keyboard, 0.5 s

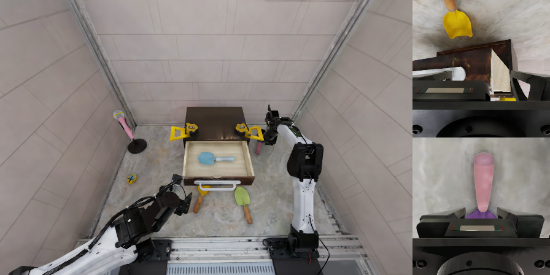R 359 754 597, -4 96 26, -92 -14 36, 47. L -104 636 237, 30 59 75, -93 0 38, 85. Camera 811, 0 77 64, 100 0 0

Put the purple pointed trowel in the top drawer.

R> f14
